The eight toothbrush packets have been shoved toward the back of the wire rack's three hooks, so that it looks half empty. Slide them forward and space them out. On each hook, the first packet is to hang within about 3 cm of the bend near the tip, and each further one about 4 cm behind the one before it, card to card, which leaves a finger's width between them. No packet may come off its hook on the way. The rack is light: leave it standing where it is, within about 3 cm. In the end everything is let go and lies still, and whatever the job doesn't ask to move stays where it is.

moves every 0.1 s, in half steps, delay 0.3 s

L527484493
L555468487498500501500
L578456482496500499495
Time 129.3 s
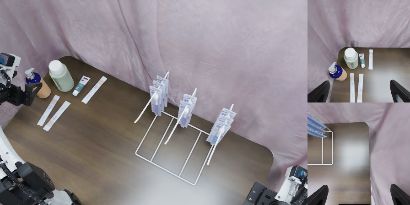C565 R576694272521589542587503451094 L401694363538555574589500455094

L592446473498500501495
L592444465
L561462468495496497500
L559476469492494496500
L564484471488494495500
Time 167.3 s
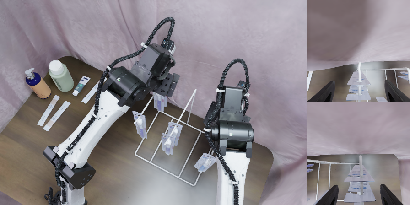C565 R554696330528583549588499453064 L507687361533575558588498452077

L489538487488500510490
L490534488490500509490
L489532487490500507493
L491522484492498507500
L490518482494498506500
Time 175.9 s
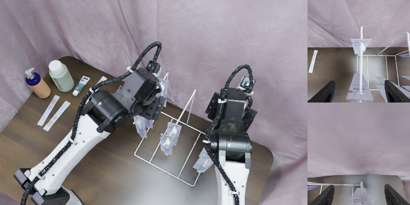C565 R558689339535563569588503453075 L497689345531577556588499453077

R490528476487500500500 L558492591519508488500
R491520480490500501500 L552492584515506489500
R496510487494500500500 L549490575510506491500
R499508490 L537492558506506494500
R499508490 L525498540503506497500
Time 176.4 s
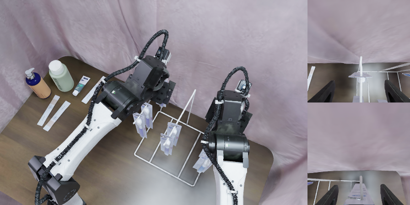C565 R557693337535567566588500453064 L506689359535569563588499452077

R499508490 L516508524502506499500
R497508490 L515506520
R498508492 L513508521
R498508492 L508514512498504501500
R498508492 L504522505495502504500
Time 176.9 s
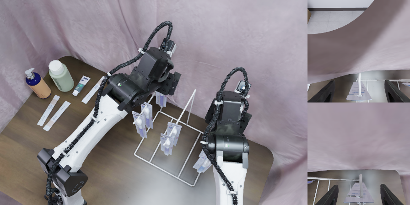C565 R557693336535567565588500453064 L509687365537566566588498452077

R498508492 L499528498494502506495
R498508492 L498532492490500507495
R498508492 L494536489488500508490
R498506494 L490532488490500507490
R499504496 L490532488490500509493
L489528485490498509500
L488518483492498507500
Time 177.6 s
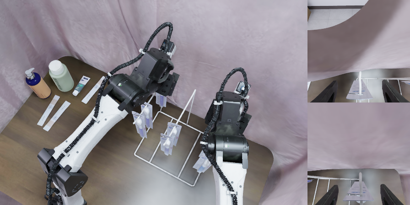C565 R557694335535568565588499453064 L509689365536568564588499452067

L488518483492498507500
L489514487494498506500
L491510490495498504500
L491506492
L494506494
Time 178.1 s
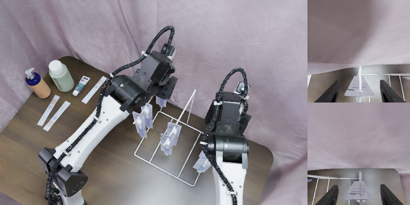C565 R557694335535568564588499453064 L508693363533571562588500453063

L494504494
L494504494
L492504494
L494504494
L494504494
L494504494
L494504494
L494504494
L494502495
L495502497
L497502497
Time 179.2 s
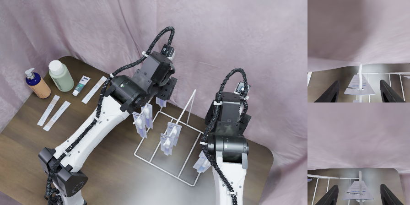C565 R557695335535568564588499453064 L508694362532572561588500453063

hold
hold
hold
hold
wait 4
R497504497498502501495 L497502497
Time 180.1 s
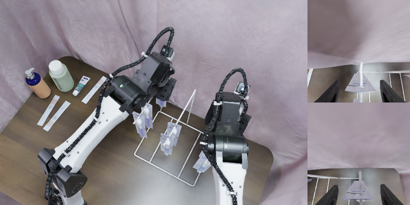C565 R557695335535568564588499453064 L507694362532573560588500453063

R494508494496502501495 L496506493498500501500
R494506494496502501490 L496504495
R497504497498500501490
R501502497500500500490
R502502499500500500490
R502500499500500500490
R503496501502500499490
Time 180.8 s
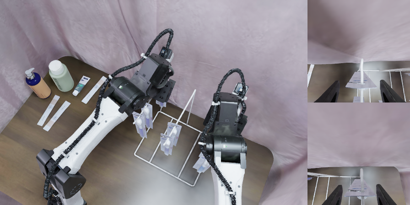C565 R556695334535569563588499452050 L506695361531574560588500453063

R503504501502500499490
R503512501502500499495
R496510493500500500495
R489510487496500501495
R482508476495500504505 L501500502500500500495
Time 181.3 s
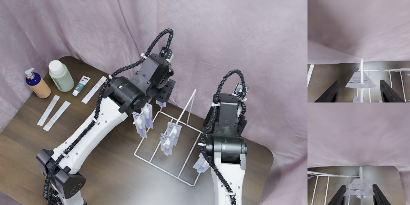C565 R556696333535569563588498452041 L506695361531574560588500453063

R477508465491502505500 L501500502500500500495
R473506454489502506500 L501500502500500500490
R474506450489502506500 L501500502500500500490
R475504453490502507500 L501500502500500500490
R478504457492500507500 L501500502500500500490
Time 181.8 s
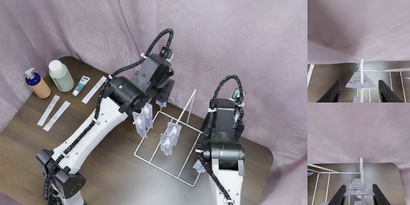C565 R554696330535570563588499452041 L506695361531574560588500453058

R483500467491502505500 L501500502500500500490
R488496476493500504500 L501500502500500500490
R492496488495500504500 L501508502500500500490
R496490495 L501516502500500500495
R497490497 L494514487498500501495
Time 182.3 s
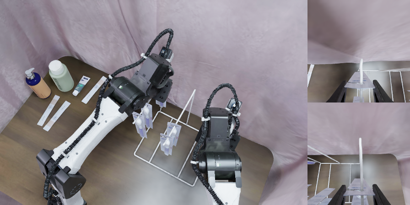C565 R549695321533574559588499452041 L506695361531574560588500453041

R497490499 L486512475497500503495
R497490499 L479510460493500504505
R497490499 L474508450492502507500
R498490501 L470506444490502507500
R498490501 L467504443490502507500
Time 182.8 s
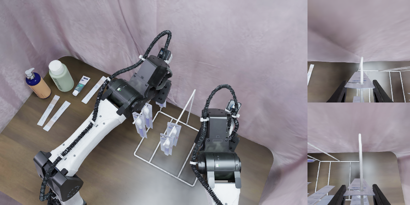C565 R548696320533575557587499452041 L505695359532573561589500453040

R498488501501500502538 L473500454492500507500
R498486501501500502538 L478494463493500504500
R502478514507498502521 L486496477495500504500
R507468529513498502500 L491496486
R507444529515498500500 L495494491
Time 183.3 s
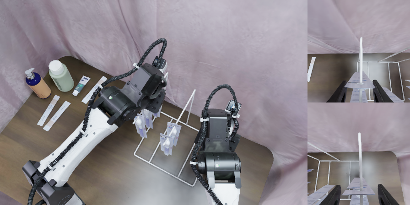C565 R548696319533576556587498451067 L501694351531576557588500453040

R505420528516498497500 L495494491
R511412513513498496500 L496494493
R520430496504498492500 L496494493
R524464490496498493500 L496494493
R538490473493498492500 L496494493
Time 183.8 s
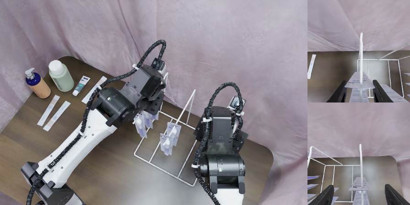C565 R548684321533570564587503451077 L500694350530577556588500453040

R552506458493500490500 L496494493
R552508452495500491500 L496494493
R550492445502496493500 L498494494500500500538
R547484443507494496500 L499492496500500500538
R543488457507492496500 L500490500502500499522
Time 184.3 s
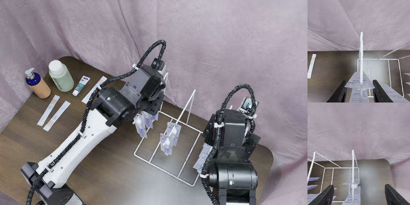C565 R552677316536568565587502451077 L500694349530577556588500453041

R535490472508490498500 L509478514506502494500
R529492485506488498500 L519474526509502489500
R519494500506488498500 L519450526513502489500
R509492514506488498500 L518432524513502489500
R501492523506488500500 L502424518516502491500
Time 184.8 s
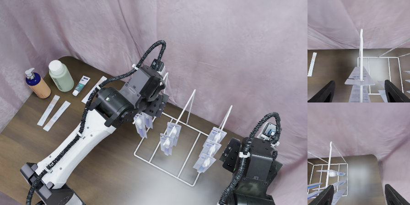C565 R563676299540567562585498447077 L499693348529578555588501452077

R501492525508490500500 L482438516511502496500
R503492524508492500500 L479470513506502505500
R505490523508492498500 L454486513508500504500
R505488523508492498500 L437500512509500501500
R505488523508494500500 L434508510509502501500
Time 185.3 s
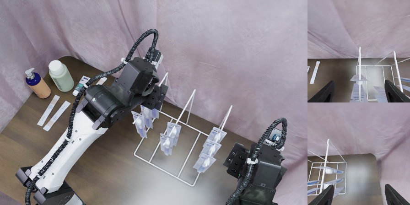C565 R564677297538568562586498449077 L498676349536569563588498452077

R505488522508494500500 L440492510511504496500
R505488522508494500500 L458486513512508492500
R505488523508494500500 L467496515510508493500
R505488523508494500500 L476502516507508496500
R505488522508494500500 L486502517507510496500
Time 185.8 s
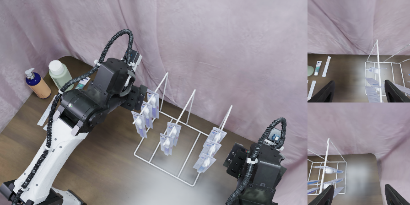C565 R564677297538568562586498450077 L485676348531569565590501456077

R505488523508494500500 L491500518507510496500
R505488523508494500500 L493502517507508496500
R507486521508494500500 L495498516507508496500
R507488523508494500500 L497498516507508496500
R507488523508494498500 L495498516507506496500
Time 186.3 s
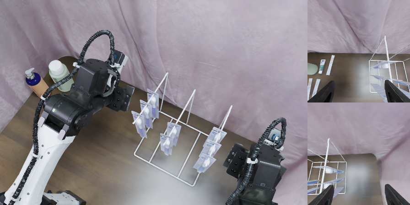C565 R564677297538568563586498450077 L476676348532568566590501455077

R505488523508494498500 L495500516507506496500
R505488523508494498500 L499498517507506496500
R505488523508494500500 L505498517507506496500
R505488523508494500500 L510498518508506498500
R503488522508494500500 L512498519508506498500
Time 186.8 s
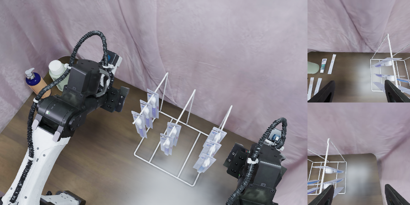C565 R564677297538568563586498450077 L472676347533568566589500455077

R505486522508494498500 L510498520508506498500
R505486522508494498500 L510500520507506496500
R505488523508494498500 L510498520507506496500
R505488523508494500500 L510498520507504496500
R503488524508494500500 L510498520507504496500
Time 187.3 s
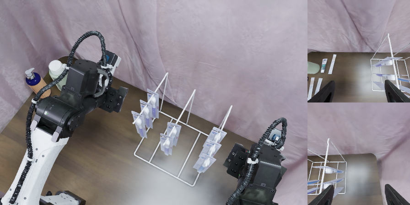C565 R564677297538568563586498450077 L472676347533568566589501454077

R503488524508494500500 L510498520507504496500
R505486522508494498500 L510498520507504496500
R505488523508494498500 L510498518507504496500
R505488523508494500500 L510498518507504496500
R505488522508494500500 L507496517506504498500
R505488523508494500500 L507494517508504498500
R505488523508494498500 L507494517508504498500
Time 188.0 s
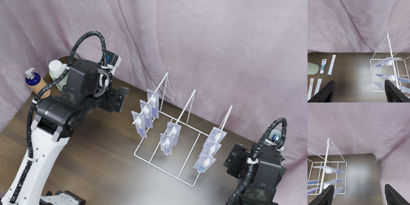C565 R564677297538568563586498450077 L472677347534568565589500454077

R505488523508494498500 L507494515505502496500
R505488523508494498500 L507494515505502496500
R505488523508494500500 L505494515505502496500
R505488522508494500500 L507496515505502496500
R504488520508494500500 L507496515505502496500
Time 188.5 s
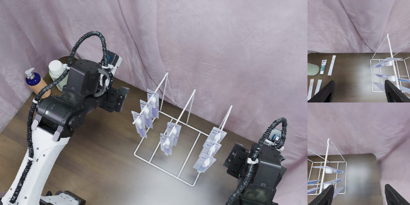C565 R564677297538568563586498450077 L473677347534567566588501453077

R504490520506496498500 L507494515505502496500
R504492518506496498500 L507494515505502496500
R504492518506496498500 L507494515505502496500
R504492518506496498500 L507496515505502496500
R504492518506496498500 L507494515505502496500
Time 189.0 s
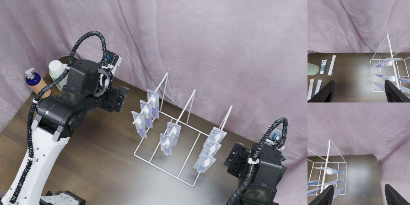C565 R564677298537567564587499450077 L473677348534567566588501453077

R503492516504496499500 L506496513
R503494516504496499500 L506498511
R503494516504496499500 L504498511
R503494516504496499500 L504498511
R503494516504496499500 L504498511
R503494516504496499500 L506498511
R503494516 L506498511
R504496513 L505500509
R504498511 L505502509
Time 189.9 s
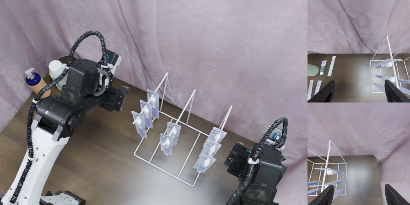C565 R564676298538567564587499451077 L473676348535566566588500453077

R503500510 L502502508
R502500508 L502502508
R502500508 L502504508
R502500508 L504504507
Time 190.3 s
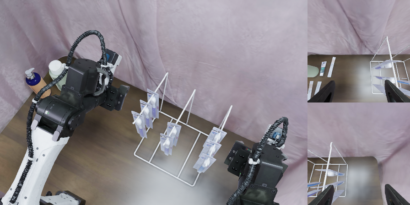C565 R564675299537566566587499451077 L473676348535566567588500453077

done
